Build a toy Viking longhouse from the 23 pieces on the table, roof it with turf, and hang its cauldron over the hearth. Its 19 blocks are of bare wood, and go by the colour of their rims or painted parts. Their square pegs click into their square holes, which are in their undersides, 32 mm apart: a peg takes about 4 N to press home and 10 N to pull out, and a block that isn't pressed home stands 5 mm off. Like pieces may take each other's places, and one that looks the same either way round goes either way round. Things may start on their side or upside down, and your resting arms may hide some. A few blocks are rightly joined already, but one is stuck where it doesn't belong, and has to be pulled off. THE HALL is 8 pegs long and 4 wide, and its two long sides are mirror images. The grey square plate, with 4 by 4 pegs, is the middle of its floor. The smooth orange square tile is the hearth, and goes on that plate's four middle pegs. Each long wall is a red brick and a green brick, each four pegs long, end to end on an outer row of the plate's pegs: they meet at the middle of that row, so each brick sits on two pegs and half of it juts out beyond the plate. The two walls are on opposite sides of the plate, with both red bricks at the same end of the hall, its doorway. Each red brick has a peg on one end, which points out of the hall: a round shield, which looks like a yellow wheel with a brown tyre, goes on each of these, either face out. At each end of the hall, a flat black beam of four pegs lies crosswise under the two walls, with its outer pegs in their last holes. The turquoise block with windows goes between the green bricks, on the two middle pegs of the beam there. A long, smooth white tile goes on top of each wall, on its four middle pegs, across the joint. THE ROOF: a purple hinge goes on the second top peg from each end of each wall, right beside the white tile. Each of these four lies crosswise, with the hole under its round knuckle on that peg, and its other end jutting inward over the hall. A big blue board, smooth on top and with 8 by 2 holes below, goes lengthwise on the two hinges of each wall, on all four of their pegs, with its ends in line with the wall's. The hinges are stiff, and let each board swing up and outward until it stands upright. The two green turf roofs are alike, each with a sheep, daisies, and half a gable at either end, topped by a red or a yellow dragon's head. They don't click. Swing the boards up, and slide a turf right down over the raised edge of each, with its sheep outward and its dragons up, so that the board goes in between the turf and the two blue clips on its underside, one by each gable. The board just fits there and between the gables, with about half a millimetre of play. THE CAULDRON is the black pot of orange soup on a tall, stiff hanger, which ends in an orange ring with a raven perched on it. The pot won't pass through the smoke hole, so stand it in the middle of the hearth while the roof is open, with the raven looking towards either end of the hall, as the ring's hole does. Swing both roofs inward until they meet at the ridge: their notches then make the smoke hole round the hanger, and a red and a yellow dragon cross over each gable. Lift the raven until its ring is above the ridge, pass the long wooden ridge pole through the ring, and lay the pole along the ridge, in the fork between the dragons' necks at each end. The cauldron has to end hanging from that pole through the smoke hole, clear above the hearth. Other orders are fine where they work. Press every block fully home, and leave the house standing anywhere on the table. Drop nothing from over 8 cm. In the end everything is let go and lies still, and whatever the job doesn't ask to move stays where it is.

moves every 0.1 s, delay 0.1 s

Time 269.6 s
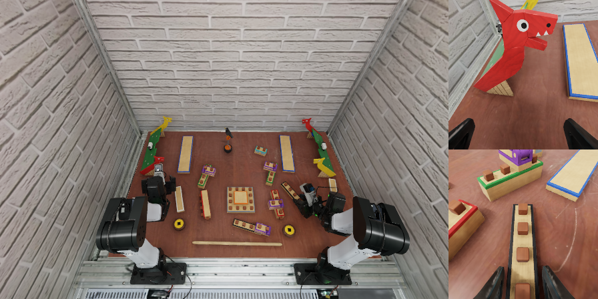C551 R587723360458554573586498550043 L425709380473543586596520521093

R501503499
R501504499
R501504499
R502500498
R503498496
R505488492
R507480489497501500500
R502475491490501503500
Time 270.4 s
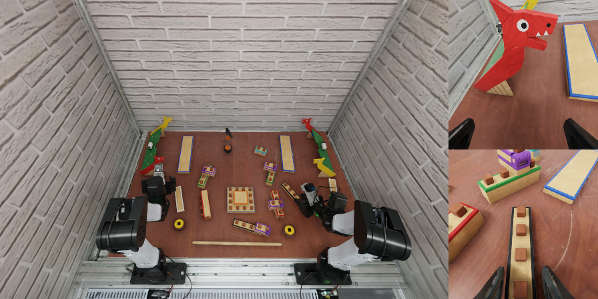C551 R589720360460553575587497549043 L425709380473543586596520521093

R496475495482501506500
R482475502468504509500
R470477503456507510500
R457481493446512506540
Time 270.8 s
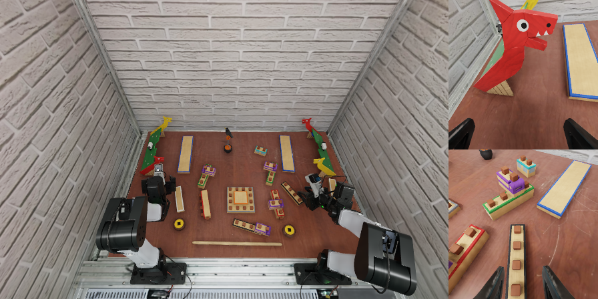C551 R587706363457557570587504550043 L425709380473543586596520521093

R457486481440517501540
R457500462437523489527
R461508449437526479507
R471515442445526469500
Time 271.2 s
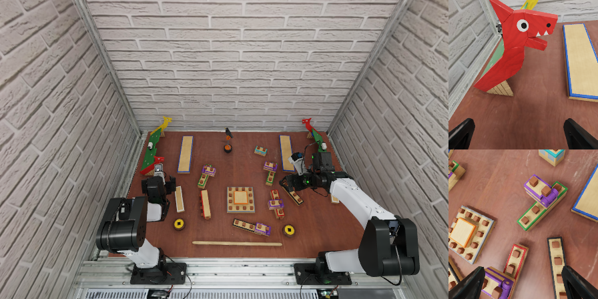C551 R567695366458582540588526539086 L425709380473543586596520521093

R483517443455525462500
R501519454470521465500
R512519466481517470500
R519516479490513479500
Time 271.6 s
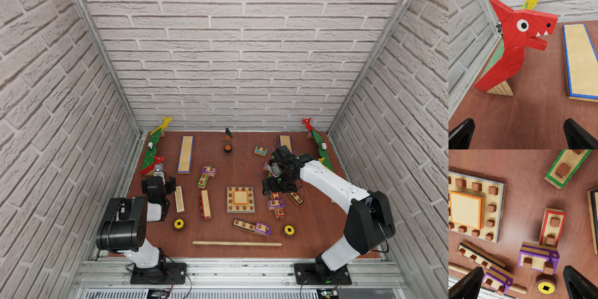C551 R553700353485599506597514518088 L425709380473543586596520521093

R518512490495509485500
R514509494497505489500
R512509494497503491500
R511508493497501492500
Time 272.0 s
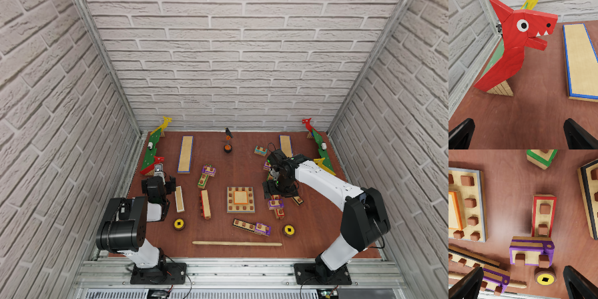C551 R556703351494600503599506509088 L425709380473543586596520521093

R510507493498501493500
R509505494498501493500
R509504495498501493500
R508503496499501493500
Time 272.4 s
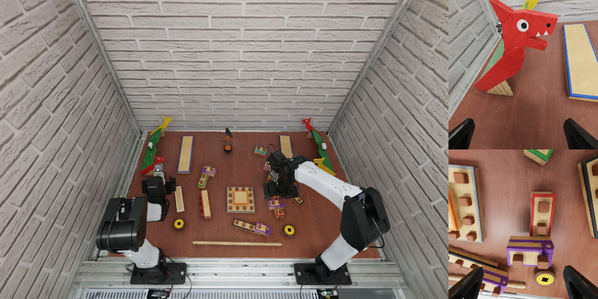C551 R556704350495600502600505508088 L425709380473543586596520521093

R508503496499500493500
R508503496498500493500
R508503495498500493500
R508503495498500493500
R508503495498500493500
R508503495498500494500
R508503495498500493500
R507503495498500494500
R506502495498500495500
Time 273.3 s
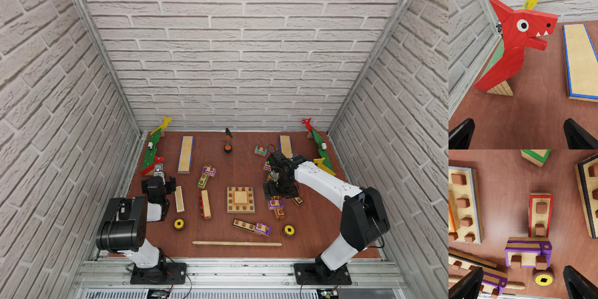C551 R557704350496600503600504508088 L425709380473543586596520521093

R506502495498500495500
R506502495498500495500
R506502495498501495500
R506502495498500495500
R505502495498500496500
R505502495498500496500
R505502495498500496500
R506502495498500495500
R506502495498500495500
R506502495498500495500
R505502495498500496500
R506508494497500495500
R506514494497500495500
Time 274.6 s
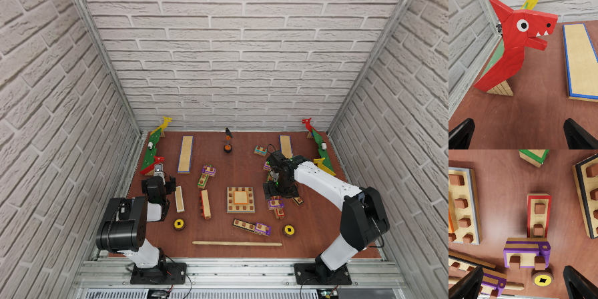C551 R557704351497600503600502508088 L425709380473543586596520521093

R507523494497500495500
R506526494497500495500
R504524498499500496500
R503518500500500497500
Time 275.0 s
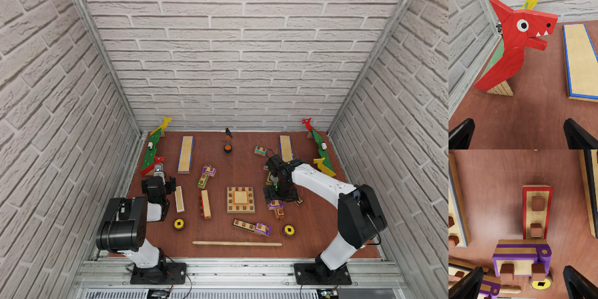C551 R559710348501600499600499508088 L425709380473543586596520521093

R502515501
R502513501
R502512501
R502512500
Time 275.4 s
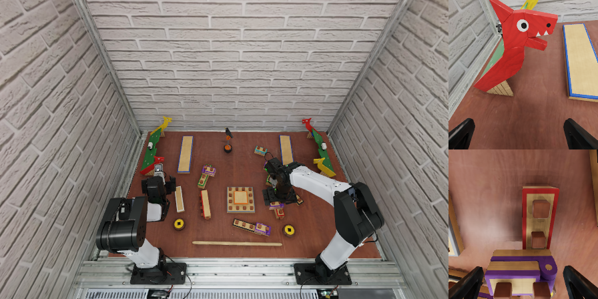C551 R559715348501600499600499508088 L425709380473543586596520521093

R503512500
R503509499
R503508499
R503507500
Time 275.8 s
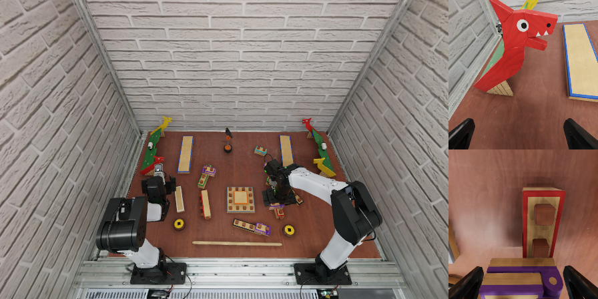C551 R559717348501600499600499508088 L425709380473543586596520521093

R503507499
R504506498500500497500
R504504498
R503503498
